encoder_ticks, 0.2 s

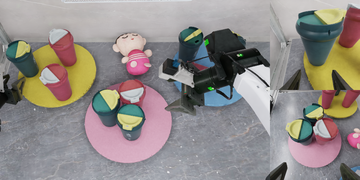R joints 15 104 97 -62 -44 -62, 359 -83 233, 6 74 -67, 100 -9 -1, 93. L joints 27 117 56 39 37 14, 494 445 100, 93 -20 -30, -21 -98 0, 60. Camera -4 -6 866, 51 3 -86, 1 -100 -2
2223,3236,3154,1338,1544,1345,93,2356,3383,2687,2494,2470,2207,60

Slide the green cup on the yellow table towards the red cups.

2223,3236,3154,1338,1544,1345,93,2354,3386,2691,2490,2472,2206,60
